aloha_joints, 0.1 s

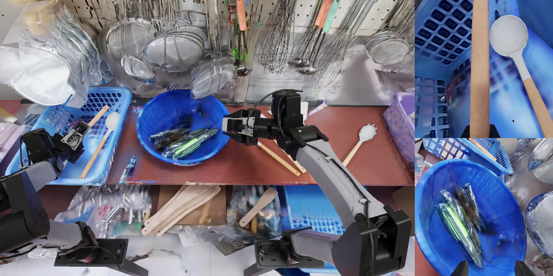R joints 14 72 60 -24 -43 -69, 312 -106 257, 40 82 -42, 79 -7 61, 45. L joints 26 80 33 13 24 55, 361 420 97, 85 -2 -53, -36 -76 -55, 14. Camera -119 -38 825, 56 -1 -83, 1 -100 2
[0.459, 1.401, 0.572, 0.229, 0.413, 0.962, 0.15, 0.252, 1.263, 1.056, -0.412, -0.752, -1.213, 0.49]

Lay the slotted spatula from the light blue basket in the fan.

[0.416, 1.234, 0.510, 0.313, 0.517, 1.085, 0.00, 0.252, 1.263, 1.056, -0.412, -0.752, -1.213, 0.49]
